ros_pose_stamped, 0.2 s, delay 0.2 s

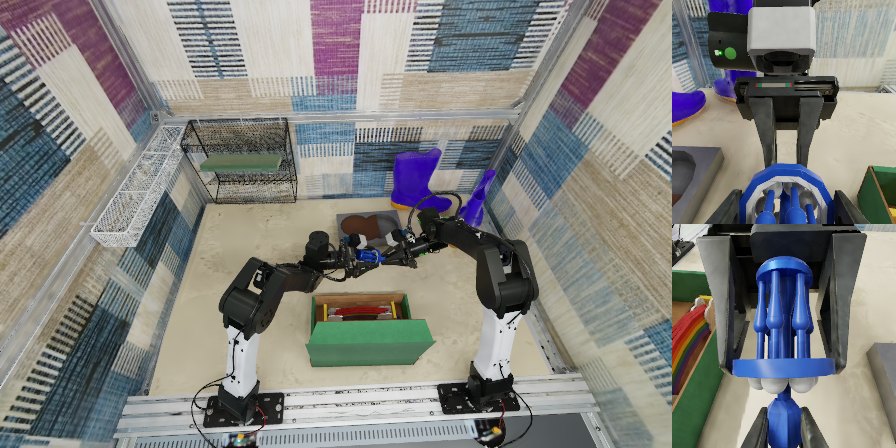R 369 -101 114, -8 90 -42, 100 9 0, 19. L 365 -61 138, 10 -99 -10, -99 -10 -2, 55. Camera -104 67 878, 63 -2 -77, -4 -100 -1
right_pose: {position: {x: 0.3689, y: -0.1011, z: 0.1136}, orientation: {x: -0.568, y: -0.623, z: -0.363, w: 0.395}}
right_gripper: {position: 0.0188}
left_pose: {position: {x: 0.3646, y: -0.0612, z: 0.1375}, orientation: {x: 0.547, y: -0.502, z: 0.502, w: 0.444}}
left_gripper: {position: 0.0554}

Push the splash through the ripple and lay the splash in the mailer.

right_pose: {position: {x: 0.3698, y: -0.1033, z: 0.1123}, orientation: {x: -0.573, y: -0.623, z: -0.362, w: 0.391}}
right_gripper: {position: 0.0004}
left_pose: {position: {x: 0.3647, y: -0.0533, z: 0.1480}, orientation: {x: 0.550, y: -0.500, z: 0.502, w: 0.442}}
left_gripper: {position: 0.0303}
